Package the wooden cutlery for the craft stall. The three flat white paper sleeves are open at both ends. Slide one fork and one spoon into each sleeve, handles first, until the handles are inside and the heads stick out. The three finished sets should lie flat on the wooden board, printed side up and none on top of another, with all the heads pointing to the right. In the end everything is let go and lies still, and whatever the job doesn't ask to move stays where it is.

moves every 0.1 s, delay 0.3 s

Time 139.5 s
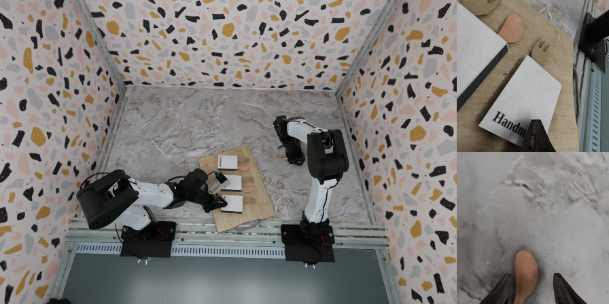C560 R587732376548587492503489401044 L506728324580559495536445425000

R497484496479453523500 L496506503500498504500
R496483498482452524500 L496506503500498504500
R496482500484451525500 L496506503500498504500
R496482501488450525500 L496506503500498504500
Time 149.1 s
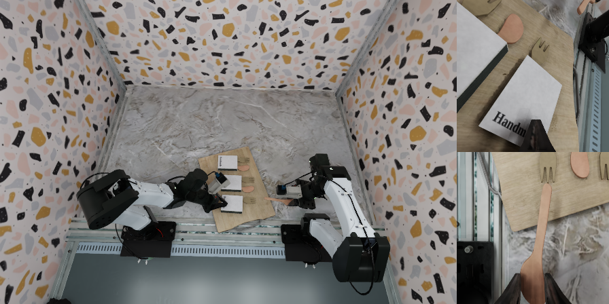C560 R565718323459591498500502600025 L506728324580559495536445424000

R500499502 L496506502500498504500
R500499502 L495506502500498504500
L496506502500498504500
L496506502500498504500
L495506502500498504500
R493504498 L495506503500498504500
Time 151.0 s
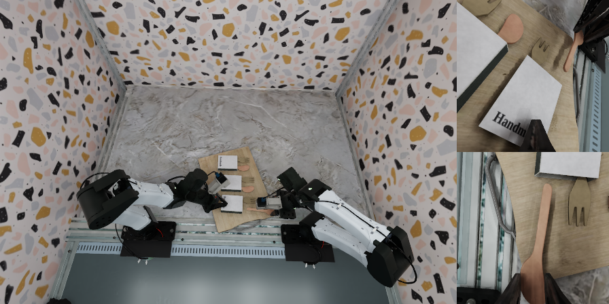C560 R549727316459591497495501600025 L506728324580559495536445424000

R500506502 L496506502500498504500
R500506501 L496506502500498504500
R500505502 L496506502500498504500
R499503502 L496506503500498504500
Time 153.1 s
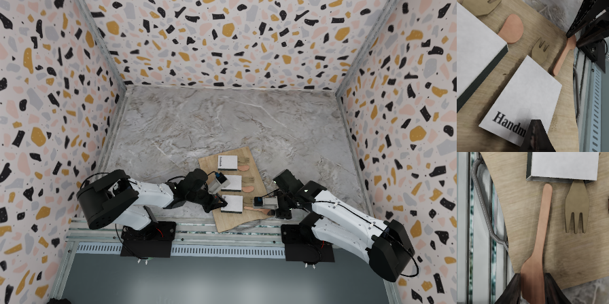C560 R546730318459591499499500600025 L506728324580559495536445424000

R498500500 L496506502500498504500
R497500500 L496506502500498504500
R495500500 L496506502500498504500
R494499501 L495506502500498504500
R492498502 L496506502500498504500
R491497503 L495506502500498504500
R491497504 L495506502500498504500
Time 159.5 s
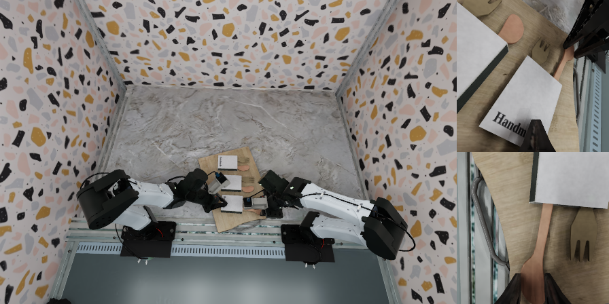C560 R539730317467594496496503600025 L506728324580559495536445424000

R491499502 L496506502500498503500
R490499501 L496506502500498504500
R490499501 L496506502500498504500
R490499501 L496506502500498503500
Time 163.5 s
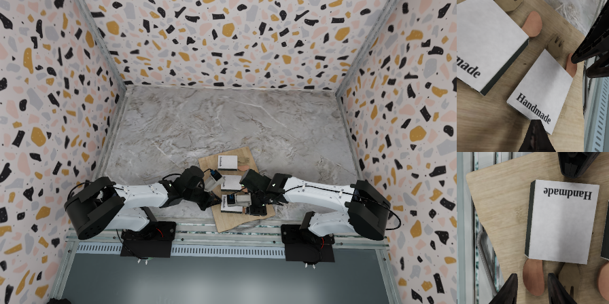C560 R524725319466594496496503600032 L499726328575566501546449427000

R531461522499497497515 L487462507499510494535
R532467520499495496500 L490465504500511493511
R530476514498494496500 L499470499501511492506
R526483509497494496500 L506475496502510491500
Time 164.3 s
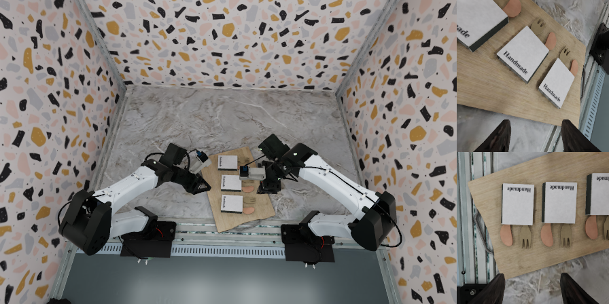C560 R534702334464593499501501600058 L487714338573569500548449429049

R504501497 L512477502504504491500
R503501498 L510481502503503493500
R502500499 L506488501502502495500
L504494501502501497500
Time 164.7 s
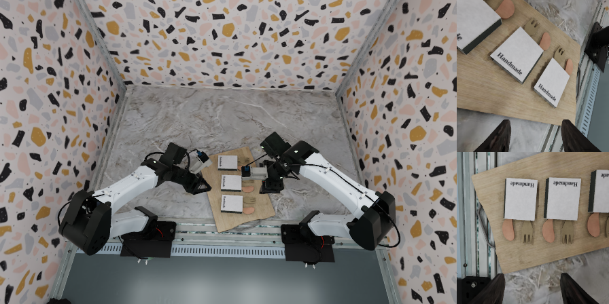C560 R536701333465594497498503600058 L488712338575567498545447428049

L502498500
hold
hold
L499503499
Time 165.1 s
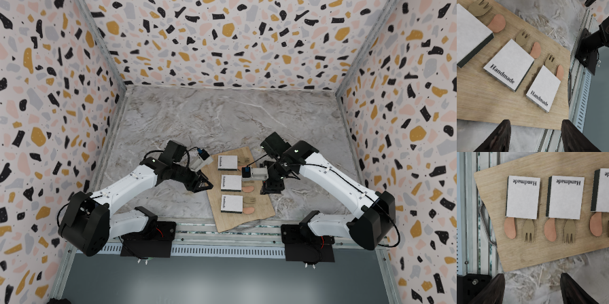C560 R536701333466594496496503600058 L490708338578562497540447426049

L499503499
L499503499
L499503499
L498503499
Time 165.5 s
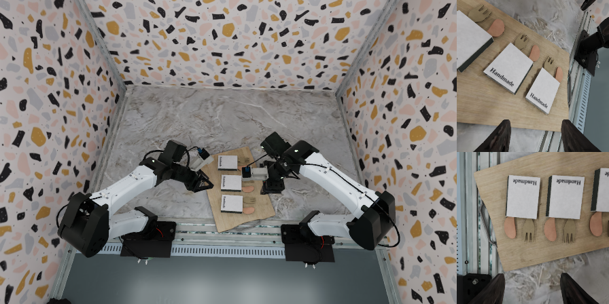C560 R537701333466594496496503600058 L490708338579562498539447425049

L498503500
L498503500
L498503500
L498503500
L499503499
L499503499
L499502500
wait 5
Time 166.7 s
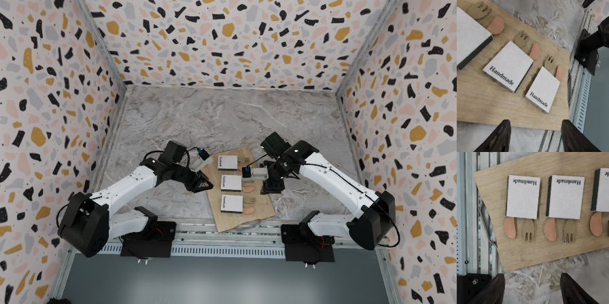C560 R537701333466594496496503600058 L490708338578562498540447425049

hold
hold
hold
hold
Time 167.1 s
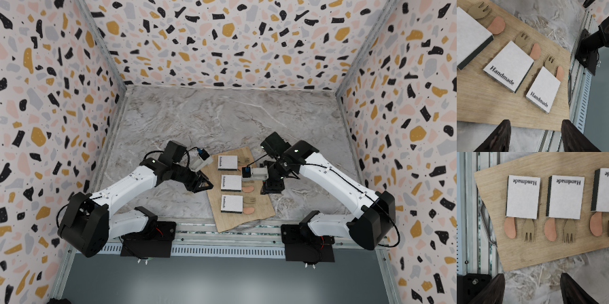C560 R537701333466594496496503600058 L490708338578562498540447425049

hold
hold
hold
hold
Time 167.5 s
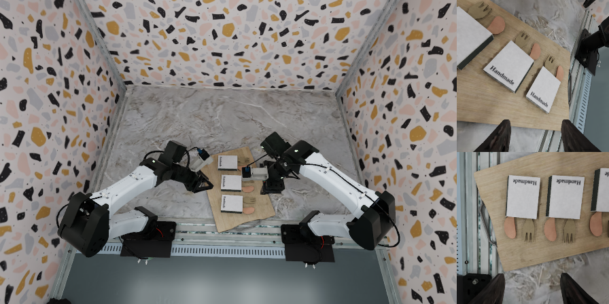C560 R537701333466594496496503600058 L490708338578562498540447425049

done
